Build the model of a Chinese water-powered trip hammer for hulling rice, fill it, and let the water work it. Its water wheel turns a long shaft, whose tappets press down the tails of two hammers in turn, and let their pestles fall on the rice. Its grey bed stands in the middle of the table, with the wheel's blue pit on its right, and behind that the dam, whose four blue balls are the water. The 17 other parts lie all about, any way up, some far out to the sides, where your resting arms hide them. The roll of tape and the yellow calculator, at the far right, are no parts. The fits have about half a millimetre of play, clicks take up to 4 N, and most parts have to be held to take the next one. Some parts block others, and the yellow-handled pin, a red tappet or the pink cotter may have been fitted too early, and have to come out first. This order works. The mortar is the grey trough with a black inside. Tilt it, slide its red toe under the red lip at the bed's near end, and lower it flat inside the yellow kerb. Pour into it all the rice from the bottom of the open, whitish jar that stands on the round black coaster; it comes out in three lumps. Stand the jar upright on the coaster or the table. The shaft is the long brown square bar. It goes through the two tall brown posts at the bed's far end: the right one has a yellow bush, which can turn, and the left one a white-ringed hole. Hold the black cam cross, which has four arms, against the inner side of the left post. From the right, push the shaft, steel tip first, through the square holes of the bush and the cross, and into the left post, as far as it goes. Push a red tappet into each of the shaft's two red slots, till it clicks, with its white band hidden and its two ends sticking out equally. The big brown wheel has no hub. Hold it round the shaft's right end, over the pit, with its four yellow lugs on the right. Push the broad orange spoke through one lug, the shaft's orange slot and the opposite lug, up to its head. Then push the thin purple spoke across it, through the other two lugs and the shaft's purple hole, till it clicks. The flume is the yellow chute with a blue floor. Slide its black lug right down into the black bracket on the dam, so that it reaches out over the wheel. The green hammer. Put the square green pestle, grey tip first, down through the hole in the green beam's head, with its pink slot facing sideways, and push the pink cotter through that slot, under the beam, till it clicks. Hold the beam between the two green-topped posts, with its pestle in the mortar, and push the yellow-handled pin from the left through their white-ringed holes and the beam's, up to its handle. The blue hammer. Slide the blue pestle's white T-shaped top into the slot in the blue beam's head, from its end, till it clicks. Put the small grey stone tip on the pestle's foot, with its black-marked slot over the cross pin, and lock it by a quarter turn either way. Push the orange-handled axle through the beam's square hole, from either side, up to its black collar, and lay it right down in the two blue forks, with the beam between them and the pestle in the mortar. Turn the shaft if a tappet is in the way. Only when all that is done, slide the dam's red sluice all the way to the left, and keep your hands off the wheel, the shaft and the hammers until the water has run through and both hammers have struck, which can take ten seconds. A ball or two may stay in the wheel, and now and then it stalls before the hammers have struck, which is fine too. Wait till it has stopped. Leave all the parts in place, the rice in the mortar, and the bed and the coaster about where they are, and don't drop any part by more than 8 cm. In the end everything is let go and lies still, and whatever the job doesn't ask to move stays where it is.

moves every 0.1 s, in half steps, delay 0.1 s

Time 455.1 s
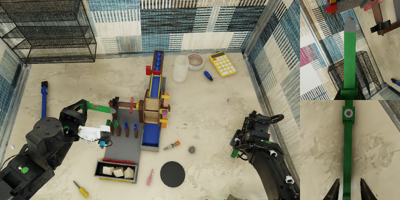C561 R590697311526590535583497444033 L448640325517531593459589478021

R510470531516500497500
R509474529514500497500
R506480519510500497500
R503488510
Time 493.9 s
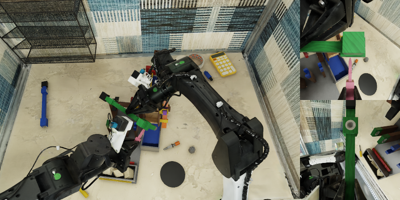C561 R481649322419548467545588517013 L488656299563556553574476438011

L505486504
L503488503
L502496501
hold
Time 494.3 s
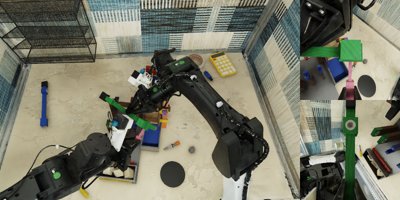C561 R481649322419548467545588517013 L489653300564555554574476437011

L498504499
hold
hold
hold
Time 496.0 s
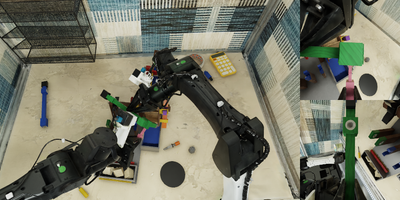C561 R482650323419549468545587519013 L490655301560561552576477439011

R500498496 L503494503
R499496497 L503494503
R499498497 L502488501510500491490
R499498497 L503482499518500487490
R499498497 L501486496518500485490
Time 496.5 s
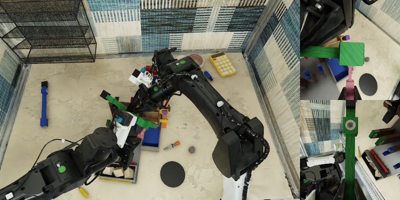C561 R482650323418548468545588518013 L490655301561560552575477439011

L498492495517498489490
R501502503 L498492499514498492490
R502502507 L497492501511498493490
R504504508 L499492502508498496490
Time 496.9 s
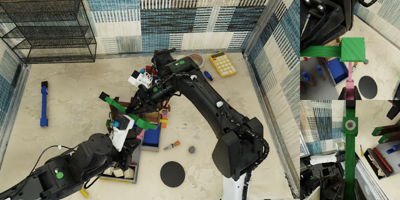C561 R481649322418547466544588516013 L489655300563554555574477437011

R502504507 L499492502508498496490
R502504507 L497492501507498498490
R502502507 L497492501508498496490
R502504505 L497492501505500498490
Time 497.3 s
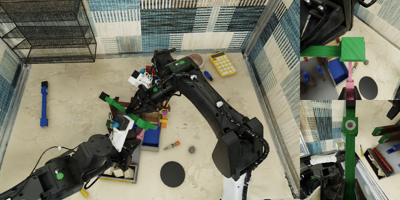C561 R481649322418547466544588516013 L489655300563553556574477437011

R502504505 L499494502
R502504505 L501496503
R502502505 L501496503
R502502505
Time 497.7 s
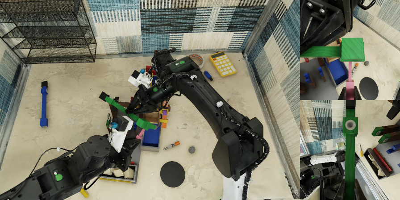C561 R481649322418547466544588516013 L489655300564552557574478437011

R501502503
hold
hold
hold
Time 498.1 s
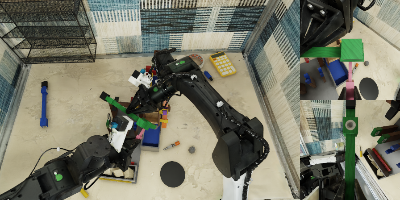C561 R481649322419547467545588516013 L489654300564552557574478437011

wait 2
L496506488
L487512478499502502490
R495490509501504509490 L477514475493508508490
R488482515503510516490 L472524471484516520490
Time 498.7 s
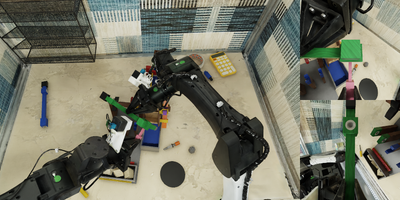C561 R481649322419547467545588516013 L488653300565550557574478436011

R487480512501514522490 L473518475483520523490
R491472507500514523490 L473510480482522525490
R492456504500514528490 L473502481485522524490
R490448503502514529490 L474500484485520522490
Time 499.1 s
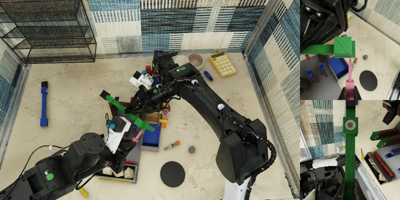C561 R480651324414543472542590512013 L486653298565557550570480432012

R492452499502514530490 L474506484487520525490
R492454499502512529490 L473508486487520525490
R493456502502512529490 L473510486488520527490
R493454502502512529490 L473508488488518527490
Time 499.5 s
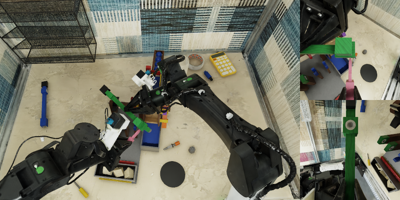C561 R480648324408534479533594508013 L483650297564563543566484426012

R494452498502512529490 L473508488488518527490
R493450495504510529490 L473508488488518527490
R495450496504510529490 L473508488488518527490
R497450497506510530490 L471510487488516527490
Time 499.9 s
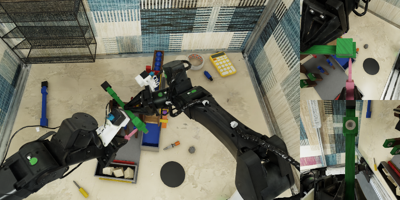C561 R480646324404525486525597503013 L480647298560570539561490422012

R498450495507512528490 L471510485486516527490
R498450493507512528490 L470510484486516527490
R498448493509514529490 L470510484484518526490
R498448495511516528490 L470512483483518528490
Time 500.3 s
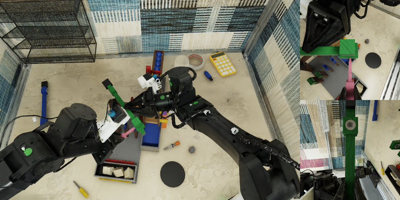C561 R480645324402516492516599498013 L477644299557575535557495418012

R498448495511516528490 L468514482483518530490
R498448495512516526490 L472516479481516527490
R498450495511512521490 L474518478483512523490
R498458493510510519490 L478518479483510517490
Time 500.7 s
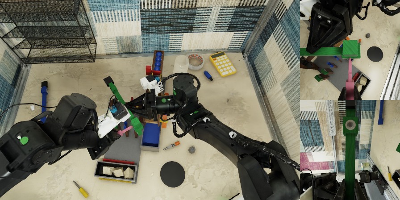C561 R480644324400507498507600496013 L475642300552580531551500414012

R502466490509508516490 L483518483484508515490
R502474488508508514490 L483516487484506515490
R502476490508508512490 L485516488484504513490
R502472490511506510490 L486516486485502512490
